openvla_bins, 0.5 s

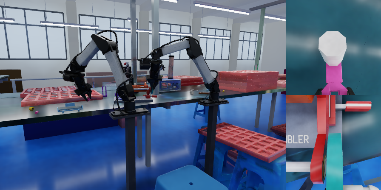R 67 -46 1230, -7 85 53, 99 -2 16, 10. L -368 24 1201, 17 76 63, 72 -53 45, 23. Camera 288, 0 -98 -18

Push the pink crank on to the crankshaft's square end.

128 128 128 128 128 128 0 162 119 132 108 108 67 0
